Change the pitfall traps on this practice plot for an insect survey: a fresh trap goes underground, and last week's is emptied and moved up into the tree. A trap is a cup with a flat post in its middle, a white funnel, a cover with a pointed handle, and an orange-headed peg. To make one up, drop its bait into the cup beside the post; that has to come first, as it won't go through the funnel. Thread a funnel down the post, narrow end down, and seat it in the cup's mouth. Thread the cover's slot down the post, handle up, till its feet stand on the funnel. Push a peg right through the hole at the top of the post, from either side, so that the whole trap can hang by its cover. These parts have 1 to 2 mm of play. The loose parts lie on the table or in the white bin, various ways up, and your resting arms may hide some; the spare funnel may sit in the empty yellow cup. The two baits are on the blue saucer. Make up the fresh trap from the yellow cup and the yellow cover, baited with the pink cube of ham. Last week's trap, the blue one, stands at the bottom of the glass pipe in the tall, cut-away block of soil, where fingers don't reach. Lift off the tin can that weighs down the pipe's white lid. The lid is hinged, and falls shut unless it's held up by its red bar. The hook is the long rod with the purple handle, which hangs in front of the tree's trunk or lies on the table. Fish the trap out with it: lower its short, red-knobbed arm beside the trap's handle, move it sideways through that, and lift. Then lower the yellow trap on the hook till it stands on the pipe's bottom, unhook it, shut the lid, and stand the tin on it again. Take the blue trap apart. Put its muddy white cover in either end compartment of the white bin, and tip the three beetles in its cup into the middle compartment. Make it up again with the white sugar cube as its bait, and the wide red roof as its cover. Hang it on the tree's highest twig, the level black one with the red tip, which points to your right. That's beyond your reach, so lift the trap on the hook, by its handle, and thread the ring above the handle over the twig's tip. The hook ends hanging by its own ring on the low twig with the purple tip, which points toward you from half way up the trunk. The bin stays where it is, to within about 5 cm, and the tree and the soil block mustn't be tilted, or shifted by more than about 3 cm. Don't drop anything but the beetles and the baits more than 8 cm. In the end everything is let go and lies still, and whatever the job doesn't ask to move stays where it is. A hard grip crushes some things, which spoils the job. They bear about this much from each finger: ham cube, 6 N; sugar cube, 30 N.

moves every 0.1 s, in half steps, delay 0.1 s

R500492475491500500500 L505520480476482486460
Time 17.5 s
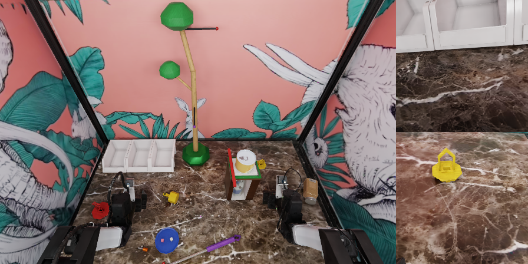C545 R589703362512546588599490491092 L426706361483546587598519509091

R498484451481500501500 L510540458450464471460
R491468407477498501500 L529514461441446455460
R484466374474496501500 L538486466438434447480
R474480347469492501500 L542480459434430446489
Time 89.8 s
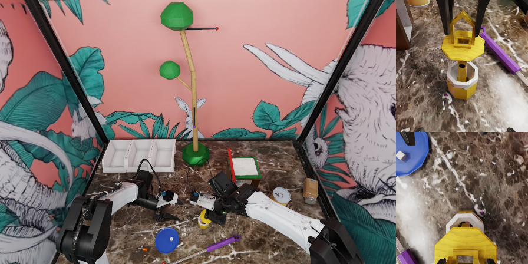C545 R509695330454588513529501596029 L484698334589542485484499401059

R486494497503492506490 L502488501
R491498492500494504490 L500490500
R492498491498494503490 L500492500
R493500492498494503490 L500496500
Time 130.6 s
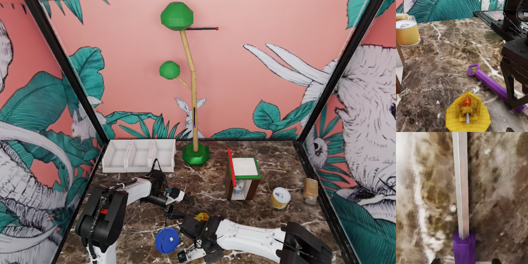C545 R511715304500600510466491593038 L495694334594522473473500404058

R502524501
R504526500
R503522499
R502516501
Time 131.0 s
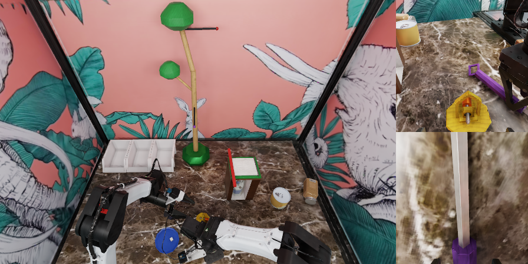C545 R511717304500600510466491593038 L495694334594522473473500404058

R499510502
R500508500
R501508498
R501508498
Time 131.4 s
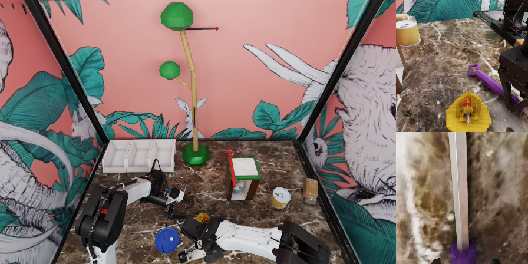C545 R511718304499599510466490593038 L495694334594522473473500404058

R503508499
R501506498
R500502500
hold
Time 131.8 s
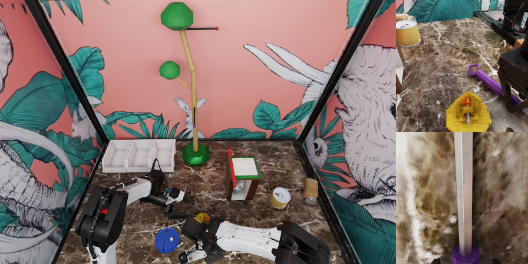C545 R512719304499599510464490593038 L495694334594522473473500404058

hold
hold
R500500500500500500462
R500500500500500500462
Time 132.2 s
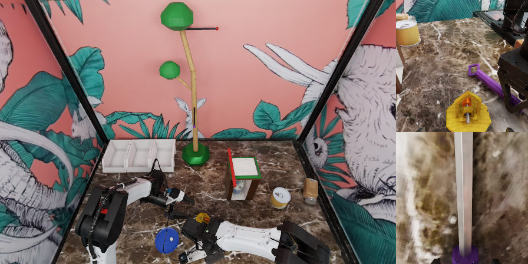C545 R511719304499599510464490593028 L495695334594522473473500404058

R500500500498500499484
R500500500498500499484
R500500500500500500484
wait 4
R500472500 L476496470485498510487
R500446500 L454492439471496518487
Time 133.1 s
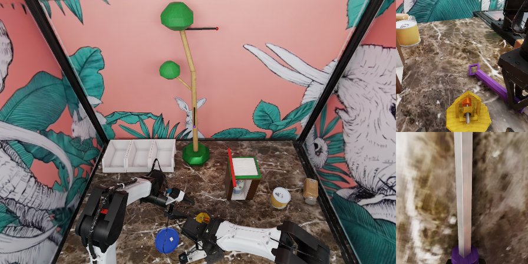C545 R511719304499599510464490593017 L495695333594522473473499404055

R491410508514482520490 L427484415464490528492
R480380514528466539490 L408478406462484534500
R475364516543450561490 L417468423438470541500
R470366517553444574490 L433460439413456547500
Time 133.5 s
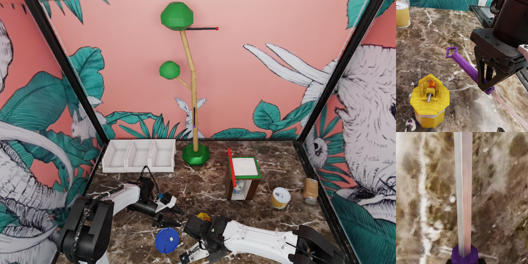C545 R511708304489598515457482588017 L484691322593529477482482403045

R468380516553440576490 L457456462404448547500
R460384514552438578490 L470458476403444546500
R447380516553438581490 L477460487405440545500
R437372515555436586490 L478464494405438545500
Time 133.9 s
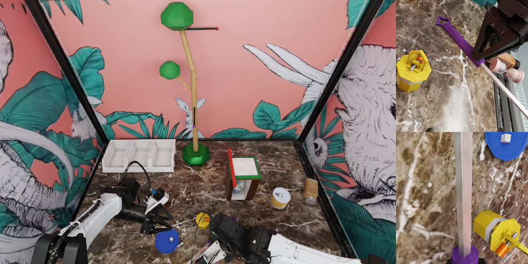C545 R513694306453584529448448568017 L478681316590542486511448415045

R429364515557434590490 L478460502409438547500
R425358515561432592490 L480454507414436546500
R421354517562434593490 L490452522418434543500
R421352517567434593490 L500450532422434541500
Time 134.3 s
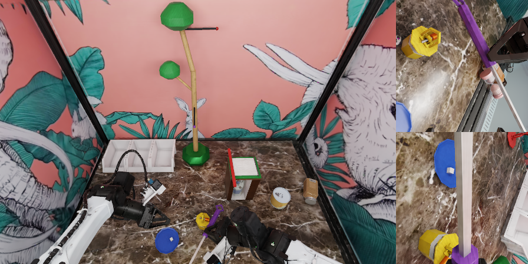C545 R508685309425560528455423545017 L475674317584554493542428444045

R425366522568438587490 L527450566436438535500
R433378524570442583490 L549454597447444528500
R445406524556452568490 L557472602460456521500
R454426524543462554490 L555482598473466515500
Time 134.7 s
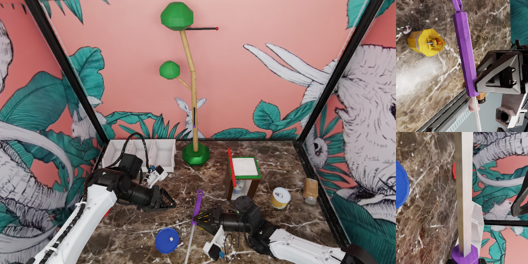C545 R497677318403522513480403517018 L481662326575566497565425485045

R469422510534474542490 L531494566485476510500
R481414501529482535490 L515500543493486508500
R493420492524488527490 L504504525499492506500
R497436494517492519490 L503506523502496505500
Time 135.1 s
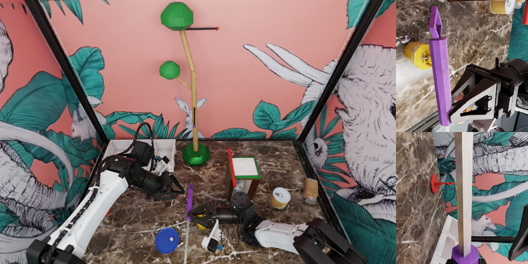C545 R492675320400508503493400506018 L486660333572569498569427499045

R498448496513496514490 L503506520
R497452498511498513490 L504506518
R498458499509498512490 L505506516
R498468499507498508490 L503504511
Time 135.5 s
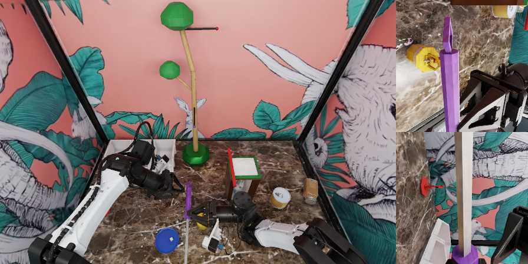C545 R492672320400503501497400502018 L486661335571570499570429501045

R501478498504500505490 L502500508
R501486498 L502498505
R501494498
hold
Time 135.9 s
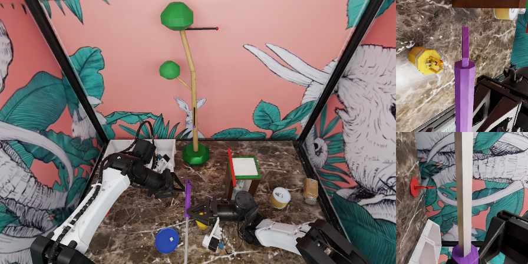C545 R492667320400499500501400499018 L486661336571571499571429500045

R499508502
R500508500
R500508500
R500508500
R500508500
R500508500
R500508500
R500508500
R500506500 L514510499503498499500
R500506500 L529520498504498500500
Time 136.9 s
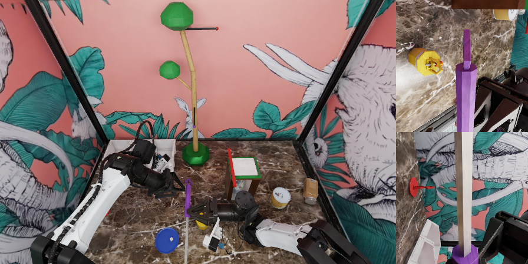C545 R492667320400499500501400499018 L486661336571571500571429499045

R500506500 L527520497
R500504500 L522520498
L516516504504494500500
R501504503 L515520502503494499500
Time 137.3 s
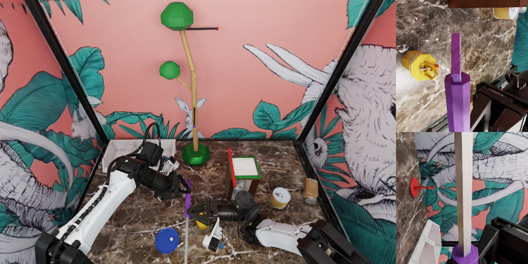C545 R492667320400500500500400499018 L491665336571571500571429498045

L514518499
L509508500
L507506499
L506506497
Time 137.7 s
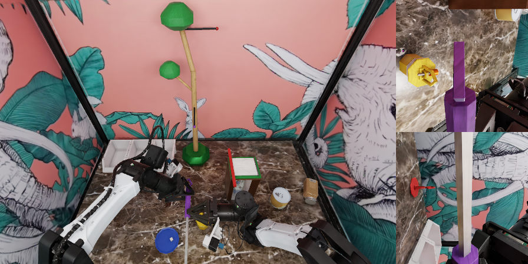C545 R492667320400500500500400499018 L494668336571571500571429498045

L506512494
L506512494500498500500
L505508496
L502504497
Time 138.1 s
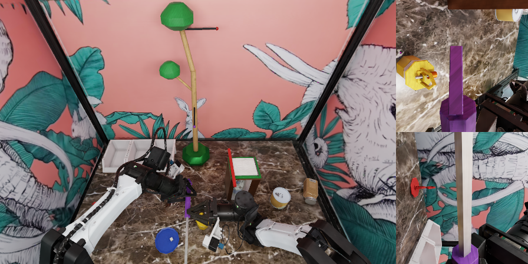C545 R492668320400500500500400499018 L496670336571570500570429498045

L498504496
L496504495
L496504495
L496504495
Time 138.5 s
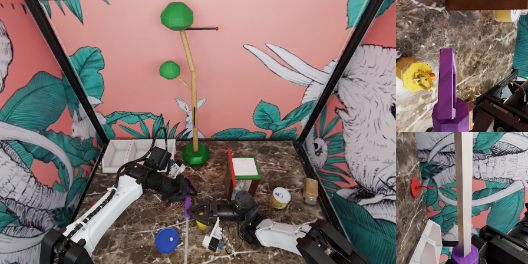C545 R492668320400500500500400499018 L496669336571570501570429498045

L496502495
L498498496
L498494496
L498494499
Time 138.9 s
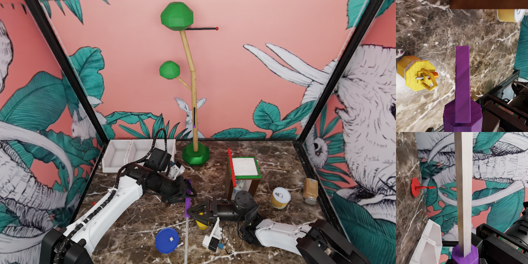C545 R492668320400500500500400499018 L496671335571571501571429499045

L500496500
hold
hold
hold
L500500500499500502460
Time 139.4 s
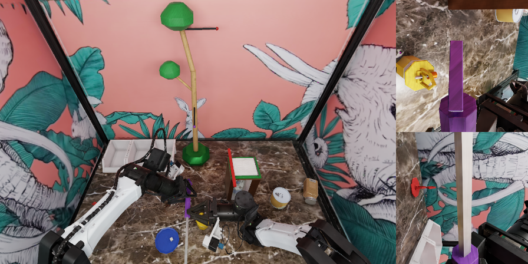C545 R492668320400500500500400499018 L496670335571570501570429499045

L500500500499500502460
L500500500500500500477
L503498499498502499484
L503498499498502499484
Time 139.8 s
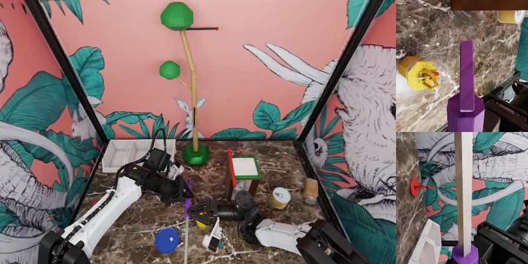C545 R492668320400500501500400499018 L495670335570571502571430499017

L503498499498502499484
L503498499
L503498499
L503498499
L503498499
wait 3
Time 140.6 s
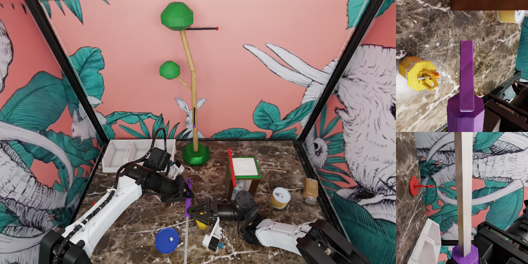C545 R492668320400499501500400499018 L495670336570571501571430499018

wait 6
R500502500500500500531
R498502499500500500531
R498502499500500500524
R500498500 L496504502
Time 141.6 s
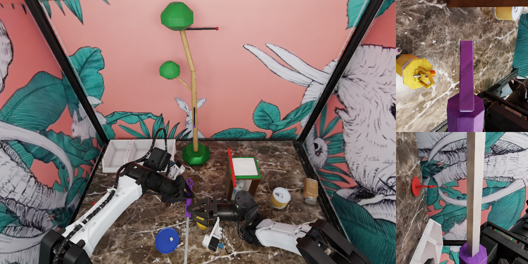C545 R492668320400500501500400500047 L496670335571570500570429499018

R502496501 L495504504
R500496500 L495506504
R528496491502494501500 L495506504
R556496486502490501500 L495506504
R586494491503496502500 L495506504
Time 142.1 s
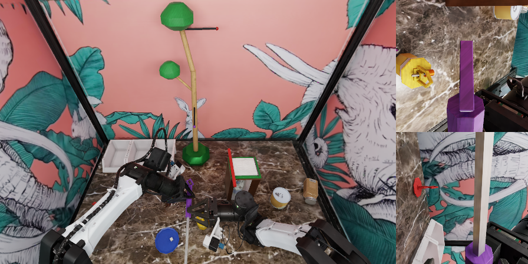C545 R494670320400501500499400501047 L496670335572570499570428499018

R599482496507500504500 L495504504
R593472518500534516500 L506470522528504488490
R585466541492564526500 L515434538553510472490
R577472551483586530500 L521394549578516457490
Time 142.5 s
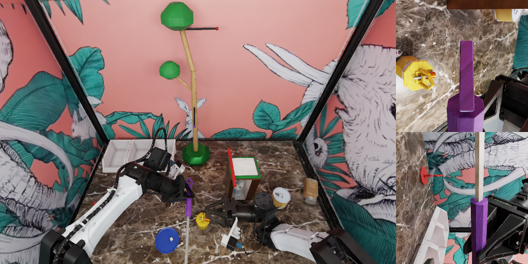C545 R509671322400501510500400504047 L496669336572570502570428497018

R576466564483600534500 L524358551594520448490
R578462565485604535500 L521340551602522443490
R583466561484604537500 L521336549604524442490
R587470557482606536500 L518340540606526443490
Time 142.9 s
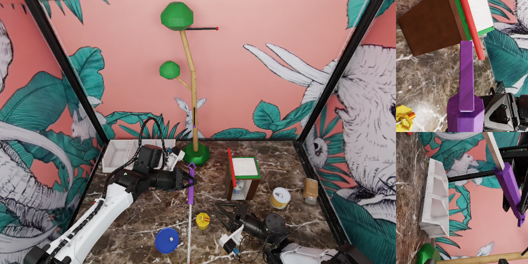C545 R518673326414496550512402513047 L499653343585548520552423464018

R594474553482606536500 L515340534609526447490
R597478548482608536500 L510338527609524447490
R603488545480608535500 L507336520609522447490
R597496536479604534500 L504344518604520446490
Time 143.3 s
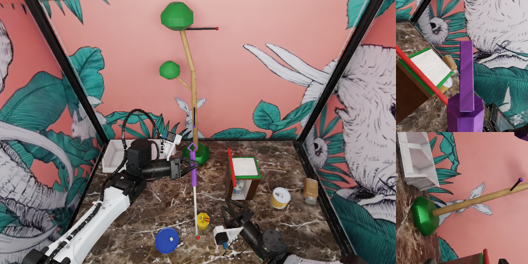C545 R526672331445494583529405512047 L502635351595514526529436429018

R587496533479598532500 L502360517598520450490
R563486531483582530500 L499376518592518451490
R542474526489566528500 L497374517590518450490
R531478518494544522500 L496376519585514456490
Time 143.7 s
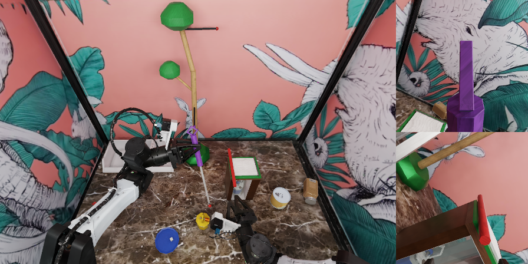C545 R533673335479499598540409508047 L504622357597486518512460409018

R523484508498528515500 L496390519575510462490
R517492503499516511500 L491422500552506474490
R509488500501510510500 L488452489532502484490
R502484501503506511500 L486476485517500491490
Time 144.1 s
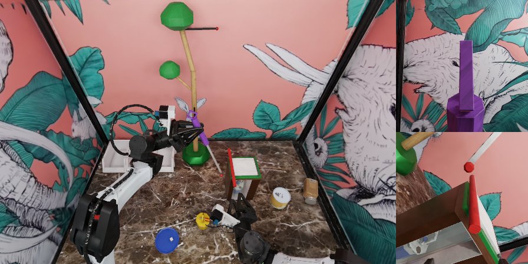C545 R537672337496502600546411503047 L506607363593463503500493400018

R499480502503504511500 L489484491512498495490
R499480502504502509500 L490488497506498497490
R497484501503500506500 L491490500505498498490
R500490500 L492492502
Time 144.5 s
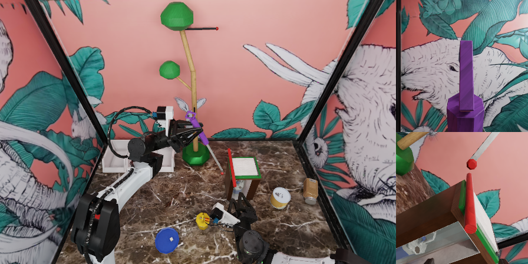C545 R537671337498501600548412502047 L506606362592461501500498400018

R500492500 L495494502
R500492500
R500492500
R500494500
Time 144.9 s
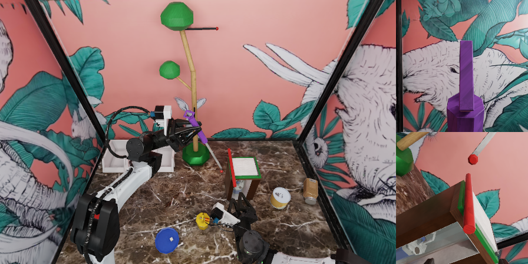C545 R537671337498501600549413501047 L505604362592461501500500400018

R500496500
hold
hold
R493498517502496501493
R489496535502494501493
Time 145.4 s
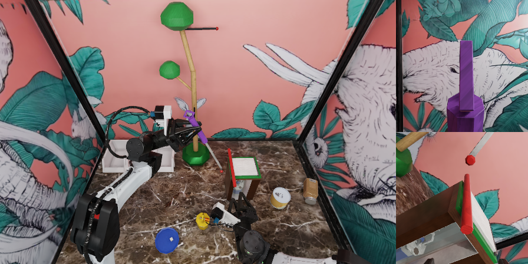C545 R537670337498500600549413501046 L505604362592461501500500400018

R488496549
R491502552
R490508550
R491510548
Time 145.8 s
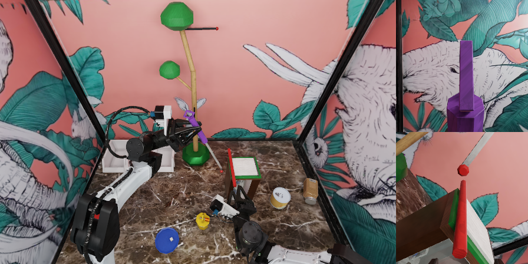C545 R537669344498499600550414500041 L505604362592461501500500400018

R494510543496496500500
R499508538495498502500
R502506524490496501500
R505510515486496501500
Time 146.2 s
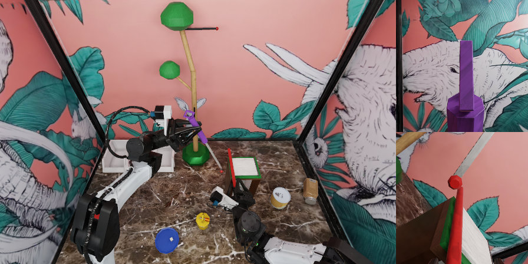C545 R537667351498498600552415500041 L505604362592461501500499400018

R507510504480494507500
R509498500480492514500
R511494501476492526500
R511500501472490530500
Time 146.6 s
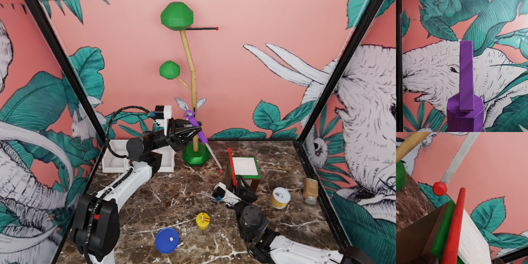C545 R538664351494503600558419506041 L505605362592461501500499400018

R513500501466490536500
R517498498464490539500
R523496497463490541500
R525496496463490541500
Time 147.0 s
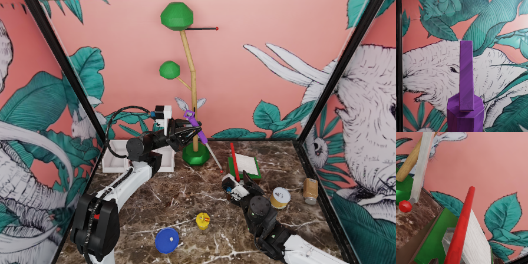C545 R540657352488511599573434516041 L505605362592461501500499400018

R529498498463490541500
R530496496464490539500
R530500496466492536500
R530502496470494533500
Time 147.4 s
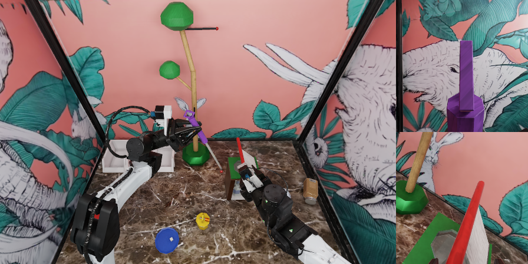C545 R547650352482518597585454525041 L505605362592461501500499400018

R525506496473494528500 L522496522498496499490
R525508496475496525500 L544494544496494500490
R521510496477496519500 L563486559496492500490
R518510496481498517500 L578484561496494500490
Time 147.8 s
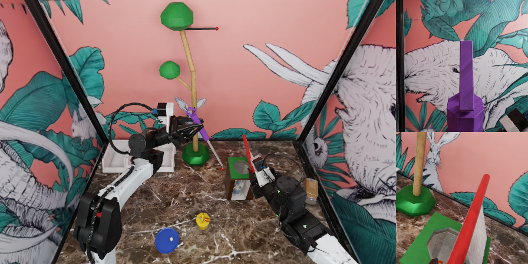C545 R552647353478524595591470529041 L508603365592461501501500400018

R514512496483496513500 L577490551497494501490
R512512495484498512500 L570494542499492502490
R515506497487500511500 L563508531498492503490
R519502499490500510500 L558514524498492503490
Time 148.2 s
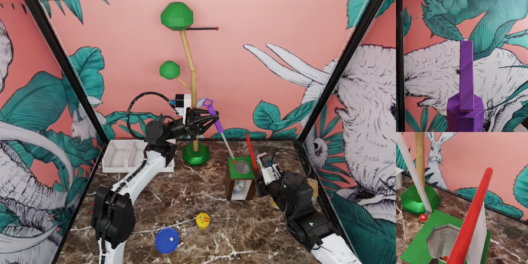C545 R555646353476528593593479530041 L520601371593462501501500400018

R516502500492500507500 L552516514501494503490
R507504499494500503500 L549516507501496503490
R499506497 L534510505
R501508498 L518502505
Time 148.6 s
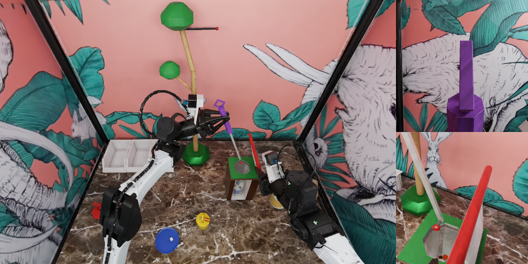C545 R557646353476529593594483530041 L528604372594465501501498400018

R501508498 L506496506
R501506498 L502494505504496498490
R501506498 L502494505504496498490
R500504500 L502496505505496496490
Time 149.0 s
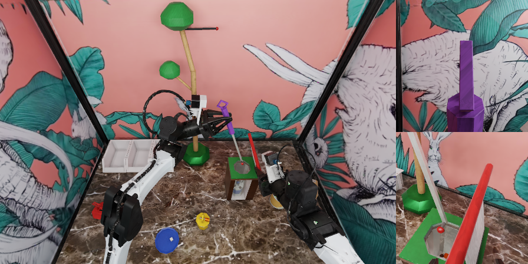C545 R557646353476530592594483530041 L529604372594466502501498400018

L501498503
hold
hold
L500498496
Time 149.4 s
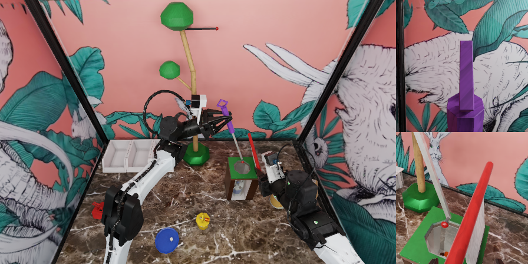C545 R557646353476531592594484530041 L529604373594465503503499400018

L500498496
hold
hold
hold
